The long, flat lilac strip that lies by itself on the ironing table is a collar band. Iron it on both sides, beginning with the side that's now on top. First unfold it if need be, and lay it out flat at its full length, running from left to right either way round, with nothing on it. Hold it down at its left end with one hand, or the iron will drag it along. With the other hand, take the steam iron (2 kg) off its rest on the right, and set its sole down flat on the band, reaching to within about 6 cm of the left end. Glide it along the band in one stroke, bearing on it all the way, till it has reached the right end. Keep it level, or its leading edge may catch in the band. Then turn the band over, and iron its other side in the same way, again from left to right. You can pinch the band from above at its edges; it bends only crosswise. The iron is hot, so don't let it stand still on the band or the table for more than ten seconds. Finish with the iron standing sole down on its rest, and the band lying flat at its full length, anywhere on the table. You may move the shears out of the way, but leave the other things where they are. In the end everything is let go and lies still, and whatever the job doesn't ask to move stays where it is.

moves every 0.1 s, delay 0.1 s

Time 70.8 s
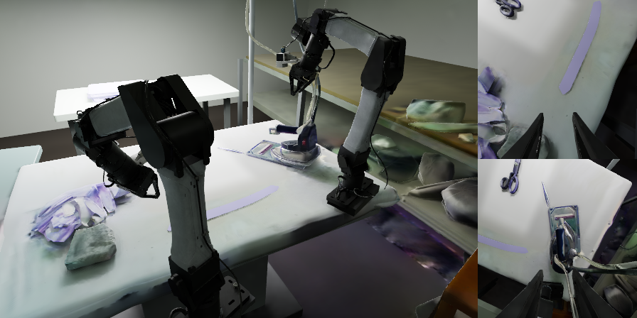C528 R553574512474594521562500578044 L448611412530585543583498445044

done
